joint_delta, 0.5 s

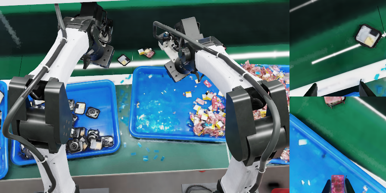R joints 13 109 76 -39 -6 -19, 407 -108 60, 29 19 -94, 54 -84 0, 16. L joints -11 121 98 -54 1 11, 453 136 74, 23 -4 -97, -37 -93 -5, 52. Camera 1 -5 828, 39 0 -92, -4 -100 -2

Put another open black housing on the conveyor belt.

R563604689435473523485 L478368335535399094501
